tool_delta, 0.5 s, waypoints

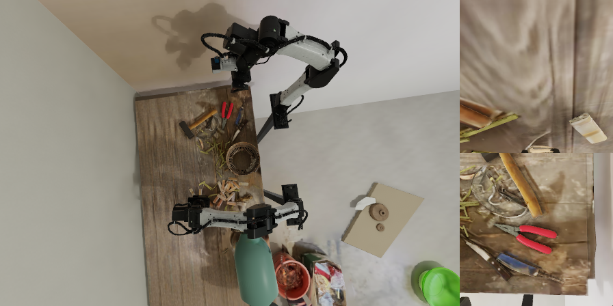R 6 657 394, -43 90 -5, -12 0 99, 94. L -156 929 -96, -11 95 30, -99 -12 2, 14. Camera 960, 0 99 14, 100 0 0

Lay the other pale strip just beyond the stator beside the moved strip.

R500500500 L499512502495499501495
